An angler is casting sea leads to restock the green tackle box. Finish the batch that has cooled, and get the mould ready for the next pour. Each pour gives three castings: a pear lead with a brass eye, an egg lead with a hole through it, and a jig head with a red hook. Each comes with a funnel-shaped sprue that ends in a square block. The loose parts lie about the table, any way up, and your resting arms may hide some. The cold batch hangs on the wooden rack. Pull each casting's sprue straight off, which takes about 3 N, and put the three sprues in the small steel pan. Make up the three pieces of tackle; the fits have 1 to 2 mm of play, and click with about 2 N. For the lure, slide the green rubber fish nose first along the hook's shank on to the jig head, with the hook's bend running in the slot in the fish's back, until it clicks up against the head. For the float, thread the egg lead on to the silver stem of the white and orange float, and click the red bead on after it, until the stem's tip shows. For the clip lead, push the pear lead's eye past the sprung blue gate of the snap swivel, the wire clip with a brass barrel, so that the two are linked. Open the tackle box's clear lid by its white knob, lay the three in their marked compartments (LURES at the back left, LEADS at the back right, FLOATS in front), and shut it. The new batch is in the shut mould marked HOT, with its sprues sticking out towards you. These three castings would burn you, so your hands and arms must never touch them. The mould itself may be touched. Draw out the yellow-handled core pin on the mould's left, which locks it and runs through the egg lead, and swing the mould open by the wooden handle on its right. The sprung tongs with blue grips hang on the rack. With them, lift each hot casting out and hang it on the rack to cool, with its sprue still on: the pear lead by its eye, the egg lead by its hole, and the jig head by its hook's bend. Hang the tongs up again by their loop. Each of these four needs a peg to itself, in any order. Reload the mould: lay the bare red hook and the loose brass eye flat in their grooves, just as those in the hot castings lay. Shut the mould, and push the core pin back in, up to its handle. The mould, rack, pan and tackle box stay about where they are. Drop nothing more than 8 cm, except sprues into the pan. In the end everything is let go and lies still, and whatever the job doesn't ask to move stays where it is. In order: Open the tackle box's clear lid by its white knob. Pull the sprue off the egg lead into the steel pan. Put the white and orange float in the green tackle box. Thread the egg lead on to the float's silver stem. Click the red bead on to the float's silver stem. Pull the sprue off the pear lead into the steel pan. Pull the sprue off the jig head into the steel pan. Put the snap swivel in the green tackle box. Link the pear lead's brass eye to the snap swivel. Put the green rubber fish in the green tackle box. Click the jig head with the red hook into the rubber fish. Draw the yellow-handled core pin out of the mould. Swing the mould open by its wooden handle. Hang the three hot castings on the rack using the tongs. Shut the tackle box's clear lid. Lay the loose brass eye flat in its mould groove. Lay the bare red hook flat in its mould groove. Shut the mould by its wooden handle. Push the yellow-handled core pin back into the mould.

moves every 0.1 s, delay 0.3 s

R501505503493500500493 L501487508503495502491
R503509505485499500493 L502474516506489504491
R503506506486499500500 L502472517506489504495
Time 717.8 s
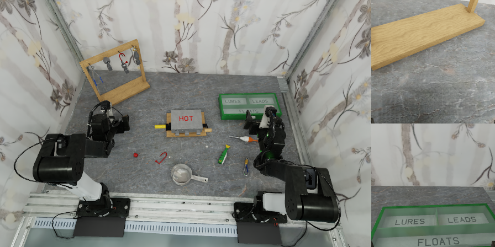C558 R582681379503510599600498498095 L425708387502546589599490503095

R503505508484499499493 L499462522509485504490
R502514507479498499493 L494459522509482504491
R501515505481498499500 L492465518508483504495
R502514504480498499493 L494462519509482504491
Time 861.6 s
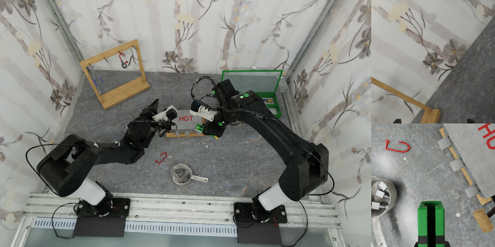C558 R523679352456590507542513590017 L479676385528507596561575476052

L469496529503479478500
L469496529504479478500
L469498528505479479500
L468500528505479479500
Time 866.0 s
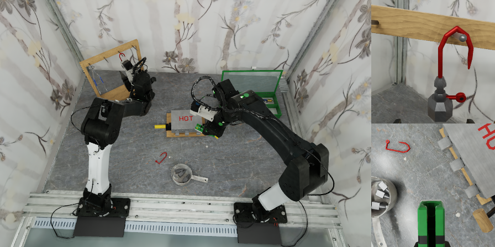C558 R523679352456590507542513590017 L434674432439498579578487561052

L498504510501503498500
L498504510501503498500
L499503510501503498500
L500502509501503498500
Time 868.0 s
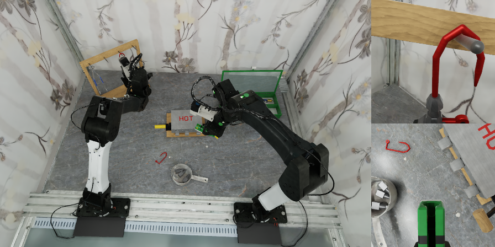C558 R523679352456590507542513590017 L432675438441499581580484558022

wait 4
R498499503504497499490 L505497494
R497499505508494498490 L510494489
R496498508511492497490 L517492479
R494497510514491496490 L522491470
R493497511515490496490 L526491464498501501490
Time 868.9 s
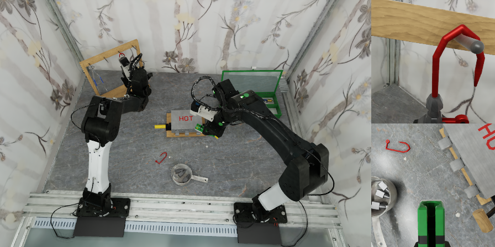C558 R523679352456590508541513590017 L432675438441499581580484558022

R494496513516490495490 L527491464497502501490
R494496513516490495490 L521492466495507500490
R494496514516490495490 L514487468494511500490
R494495514516489496490 L512486469492516499490
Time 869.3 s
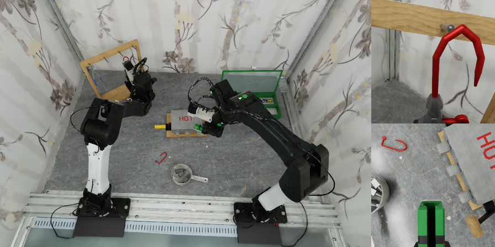C558 R522678353459590512533503594017 L439676431443500582582486556022

R494494515516490496490 L513488472491519498490
R494494514517490496490 L516495474489522498490
R493494514517490496490 L516500474488523498490
R493495513517489495490 L517504474486523499490
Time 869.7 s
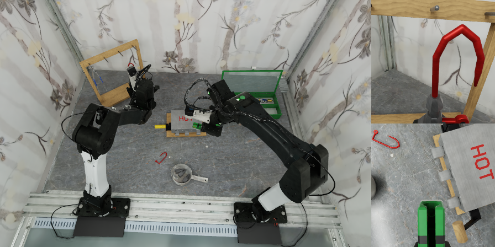C558 R521678356461590519523490597017 L443676421453507588588493548022

R494497513516490495490 L517504473486523499490
R494499513515490495490 L516504473486523499490
R494500513515490495490 L516504471486523499490
R494501512515490494490 L516506470486524499490
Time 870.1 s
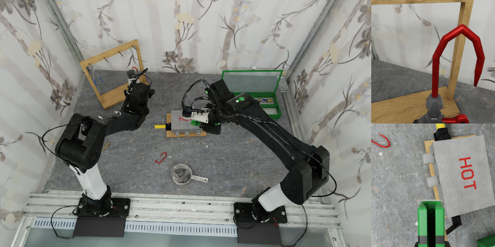C558 R519676358462588527512476596017 L448677414474520594596497527022

R494502511515490494490 L516506470485524500490
R495501511515490494490 L516507469485524501490
R495501511515490495490 L517508468485525501490
R495500511516490495490 L517509466485525501490
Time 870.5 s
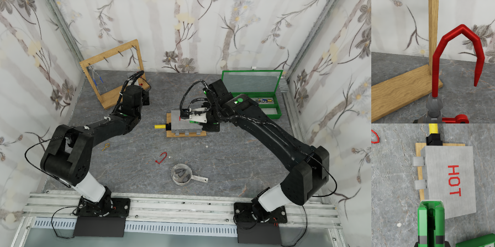C558 R517674361462586534501463593017 L453678406496533594600498505022

R494500511516490495490 L517509465485525501490
R493500512516490495490 L517509465485525501490
R493499512516491495490 L517507465486525501490
R493500512515491495490 L518503466486525500490
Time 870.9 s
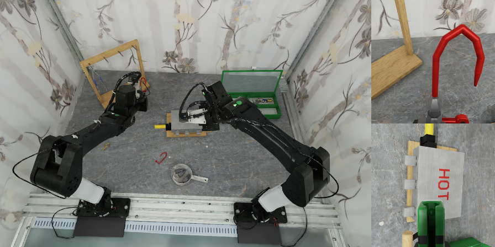C558 R516674363462583541489453587017 L457681398516547587598498483022

R493499512515491495490 L518498467488525500490
R493498512516491495490 L518494468489525499490
R493499512516490496490 L518494466489526499490
R493498511516490496490 L517495466488526499490
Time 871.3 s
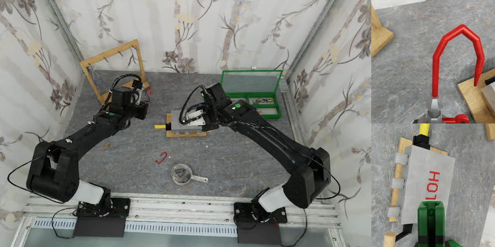C558 R515673365462580547478443579017 L461687389534562571592494462023

R493498512516490496490 L517496465488526499490
R493497512516491496490 L517500464487525499490
R493497512516491496490 L517506463485525499490
R493496512516491496490 L517507462484526500490
